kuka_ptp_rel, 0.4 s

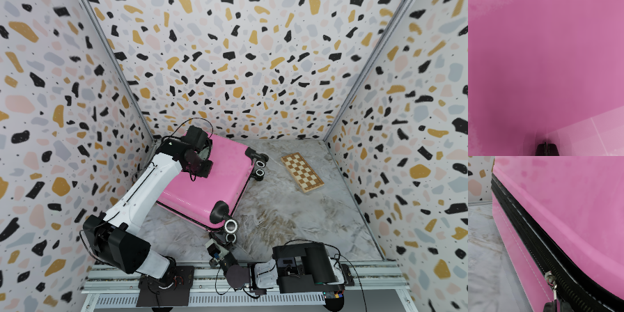R joints 92 124 44 74 56 -11, 125 137 96, 81 58 -5, 57 -78 26, 5. L joints -22 92 94 -69 -2 -1, 340 174 234, 37 -14 -92, -35 -94 0, 0. Camera -58 62 802, 64 -2 -77, -1 -100 1

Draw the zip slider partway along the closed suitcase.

R: PTP_REL {A1 -1.06, A2 7.97, A3 13.08, A4 -0.91, A5 4.59, A6 -4.19}
R: GRIP(0.0)
